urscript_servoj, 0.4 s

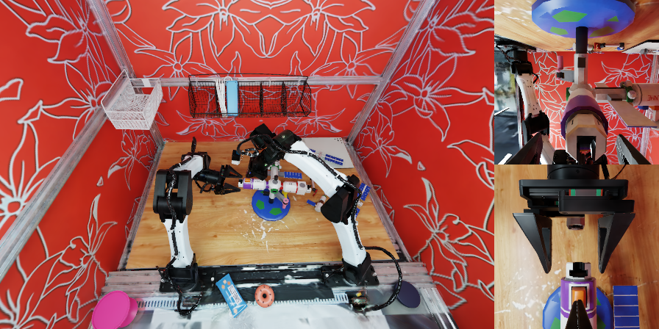R joints 42 126 134 -75 -20 -38, 336 72 211, 5 51 -86, 99 -12 -1, 0. L joints -4 116 83 -68 74 -79, 337 114 158, -12 -96 -27, 99 -13 -1, 69. Camera -148 96 863, 64 -2 -77, -3 -100 1
servoj([0.7331, 2.2066, 2.3353, -1.3022, -0.3472, -0.6666]) # right
rq_move(255) # right
servoj([-0.0713, 2.0287, 1.4446, -1.1822, 1.2947, -1.3832]) # left
rq_move(68) # left

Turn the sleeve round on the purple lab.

servoj([-0.1155, 1.9982, 1.3802, -0.9468, 1.3146, -1.5798]) # left
rq_move(66) # left
